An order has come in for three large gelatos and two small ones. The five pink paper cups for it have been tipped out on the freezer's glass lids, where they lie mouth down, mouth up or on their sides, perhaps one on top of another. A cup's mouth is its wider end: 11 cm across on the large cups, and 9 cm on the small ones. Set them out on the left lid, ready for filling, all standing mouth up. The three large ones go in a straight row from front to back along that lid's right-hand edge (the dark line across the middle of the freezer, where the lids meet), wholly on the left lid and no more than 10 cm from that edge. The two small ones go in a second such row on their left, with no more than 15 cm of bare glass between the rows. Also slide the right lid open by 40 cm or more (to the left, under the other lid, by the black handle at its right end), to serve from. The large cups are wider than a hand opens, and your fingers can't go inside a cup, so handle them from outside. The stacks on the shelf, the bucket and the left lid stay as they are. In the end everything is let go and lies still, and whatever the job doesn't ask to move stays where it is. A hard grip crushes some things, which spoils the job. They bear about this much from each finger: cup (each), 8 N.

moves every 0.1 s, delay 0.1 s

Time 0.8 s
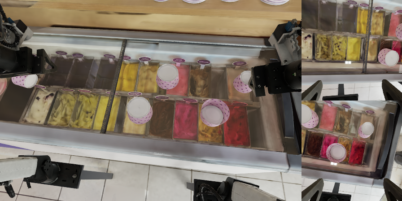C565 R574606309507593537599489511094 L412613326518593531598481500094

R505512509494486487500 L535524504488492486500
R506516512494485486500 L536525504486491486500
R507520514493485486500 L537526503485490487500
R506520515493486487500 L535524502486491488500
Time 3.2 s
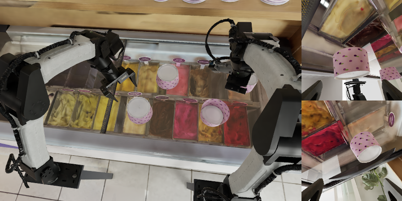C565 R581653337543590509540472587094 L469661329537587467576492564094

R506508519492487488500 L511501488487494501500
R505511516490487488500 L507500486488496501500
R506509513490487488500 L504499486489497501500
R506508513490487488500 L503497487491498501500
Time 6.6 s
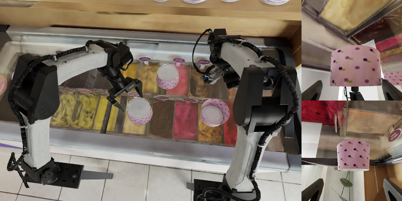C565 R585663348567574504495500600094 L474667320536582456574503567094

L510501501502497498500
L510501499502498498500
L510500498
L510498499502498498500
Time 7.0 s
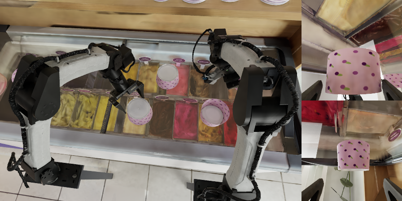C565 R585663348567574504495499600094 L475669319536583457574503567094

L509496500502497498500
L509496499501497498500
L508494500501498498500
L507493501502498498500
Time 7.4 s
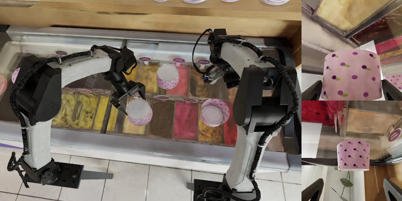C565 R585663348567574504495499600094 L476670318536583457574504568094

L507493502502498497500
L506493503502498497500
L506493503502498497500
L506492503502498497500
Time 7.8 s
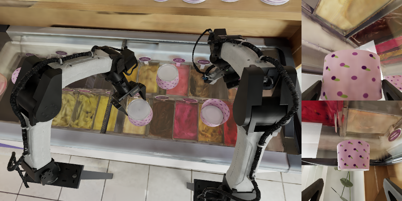C565 R585663348567574504495499600094 L477670318536583457573504568094

L505492502502498497500
L504492502
L503492502
L503492502
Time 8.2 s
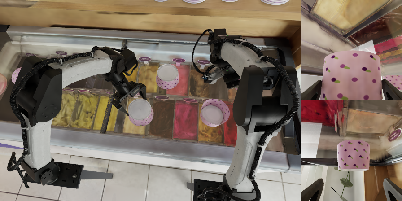C565 R585663348567574504495499600094 L478670318537583458572503569094

L501494501
L500497500
hold
hold
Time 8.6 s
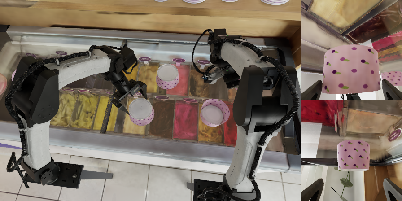C565 R585663348567574504495499600094 L478668319539583459572500569094

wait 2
L500501500
L501500499
L502500498
L503500497
L504500497
L504499498
L504499498
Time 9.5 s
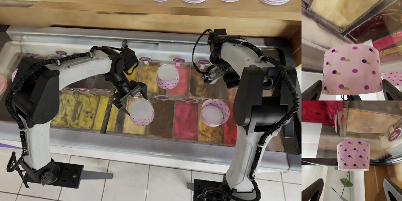C565 R585663348567574504495499600094 L479669317538583459572501569094

L503499499
L503499499
L502499500
L501498500
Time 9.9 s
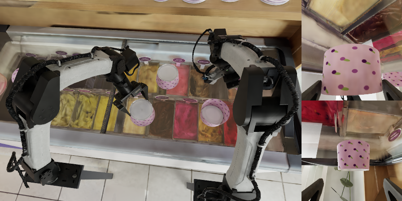C565 R585663348567574504495499600094 L480669317538583459572501569094

hold
hold
L501498501
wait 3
L501499500500500500492
L501499500500500500492
hold
hold
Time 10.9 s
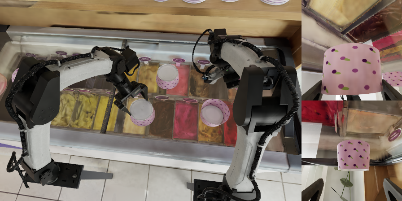C565 R585663348567574504495499600094 L480668317538583459572501569088

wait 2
L500498501
L500496501
L500489501
L500483501
L500475500
L498470498
L497471496
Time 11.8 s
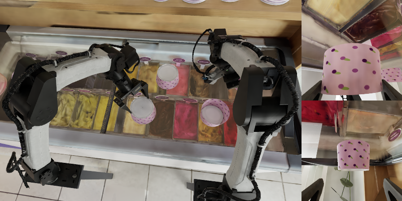C565 R585663348567574504495499600094 L481663318540583461572498569088

L496475495497500502500
L495484494496500503500
L494490493496500503500
L495495494497500503500
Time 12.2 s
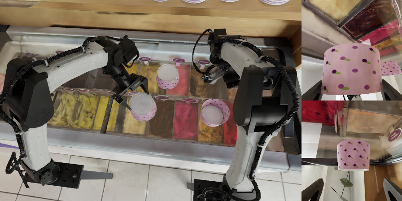C565 R585663348567574504495499600094 L481657318540583461572498569088

L496496495497500502500
L497496496
L497496497
L497496497
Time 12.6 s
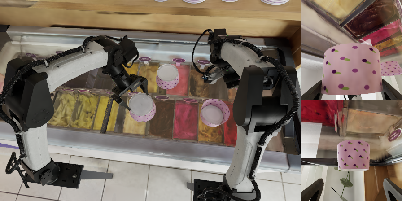C565 R585663348567574504495499600094 L481657318539583460572499569088

L497497497
L498497498
L498498499
hold
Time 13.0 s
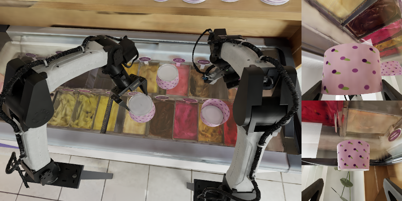C565 R585663348567574504495499600094 L480656317539583459572501569088

hold
hold
hold
hold
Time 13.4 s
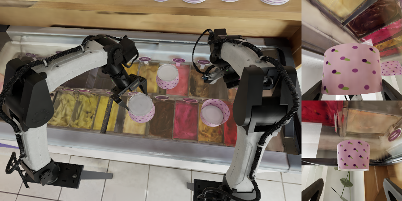C565 R585663348567574504495499600094 L480656317538583459572501569088

L498500504503501499500
L497499507506502498500
L493497515512504497500
L490496521518506495500
L485498530523506495500
L481502536527507495500
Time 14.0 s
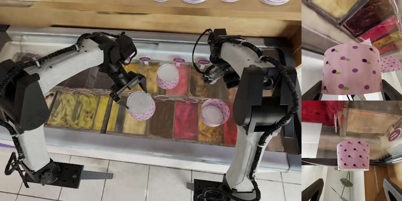C565 R585663348567574504495499600094 L479651319542584466575490566088

L481504540529507496500
L482505542531508497500
L484505543532508498500
L484504545533508498500
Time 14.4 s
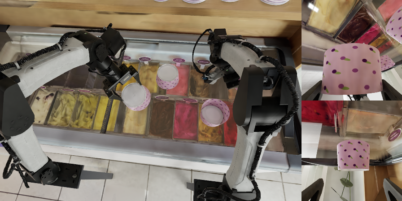C565 R585663348567574504495499600094 L473649327545588483577472557088

L483504547534507499500
L483503548534507500500
L484502549535506501500
L484500550536506502500
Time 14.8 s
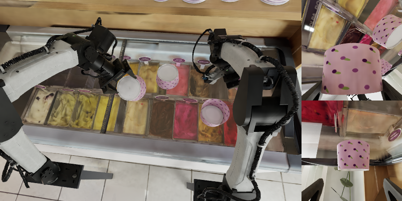C565 R585663348567574504495499600094 L468649335546589502580458543088

L483500551536506503500
L483498553536505504500
L483497554537504505500
L483496553537504505500
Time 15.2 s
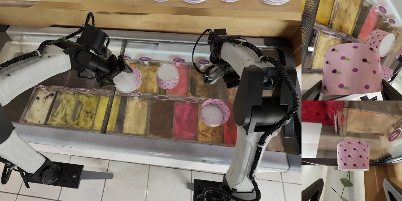C565 R585663348567574504495499600094 L464649344546586521582450526088

L482495553538503506500
L481493555538502507500
L481491556539501508500
L481489556539500508500
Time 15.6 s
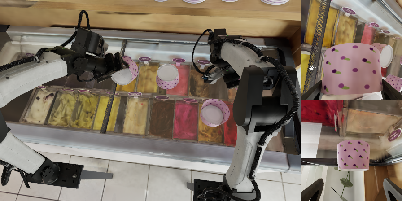C565 R585663348567574504495499600094 L459651353543581540586449509088

L480488556539499508500
L479486556539499509500
L478486557540498510500
L478489556539497511500
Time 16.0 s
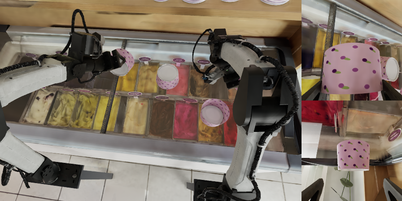C565 R585663348567574504495499600094 L455650363540569560589455493088

L477494554537495512500
L476499552536494513500
L474501550535492513500
L473498549535491513500
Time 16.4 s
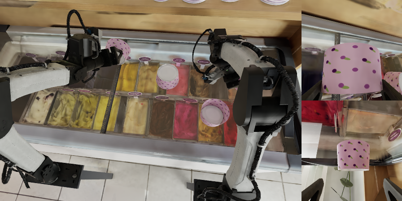C565 R585663348567574504495499600094 L451652374534554577593467482088

L472495549535490513500
L471493547536489513500
L470493545535488513500
L470491544535487513500
